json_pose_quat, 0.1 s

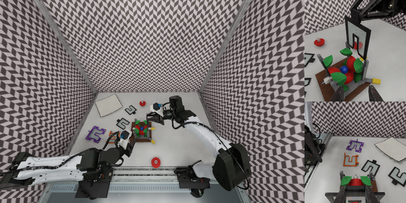R 267 -29 267, -1 96 -27, 100 1 2, 23. L 162 56 222, 77 -54 -34, -57 -82 0, 31. Camera -45 -55 799, 63 1 -77, 0 -100 -1
{"right": {"position": [0.267, -0.029, 0.267], "rotation": [0.425, -0.554, -0.571, -0.432], "gripper": 0.023}, "left": {"position": [0.162, 0.056, 0.222], "rotation": [0.174, 0.780, -0.245, 0.549], "gripper": 0.031}}

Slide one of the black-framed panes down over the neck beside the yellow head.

{"right": {"position": [0.271, -0.030, 0.253], "rotation": [0.415, -0.563, -0.569, -0.432], "gripper": 0.009}}
